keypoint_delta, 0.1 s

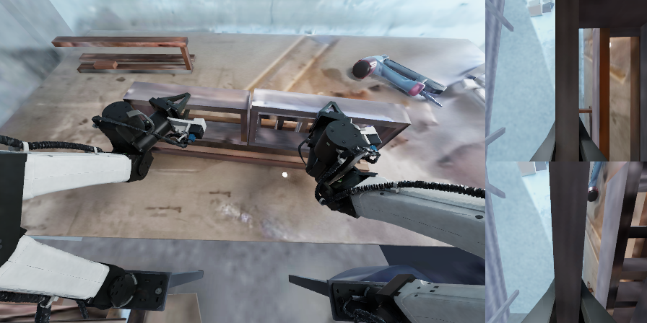R 221 331 346, 34 0 94, -3 100 1, 19. L -160 352 408, 56 -2 83, 1 100 1, 19. Camera 570, -1 87 50, 100 1 0

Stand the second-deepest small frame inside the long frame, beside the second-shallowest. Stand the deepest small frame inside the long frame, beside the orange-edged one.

R502480496500495497499456502 L505489491505445497505484491
